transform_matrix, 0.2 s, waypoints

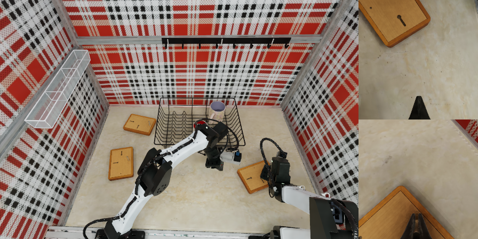R 312 -368 40, 67 -29 -68, -40 -92 0, 5. L 281 -112 95, -25 -42 -87, -96 24 16, 0. Camera -91 42 887, 64 4 -77, 4 -100 -2
right matrix: 0.620 -0.402 0.674 0.312 -0.274 -0.916 -0.293 -0.368 0.735 -0.003 -0.678 0.040; gripper: 0.005
left matrix: -0.142 -0.958 -0.250 0.281 -0.876 0.239 -0.418 -0.112 0.460 0.160 -0.873 0.095; gripper: 0.000

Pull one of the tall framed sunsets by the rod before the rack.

right matrix: 0.699 -0.437 0.566 0.248 -0.306 -0.898 -0.317 -0.343 0.647 0.048 -0.761 0.013; gripper: 0.000
left matrix: -0.145 -0.959 -0.244 0.281 -0.874 0.240 -0.423 -0.112 0.464 0.152 -0.872 0.099
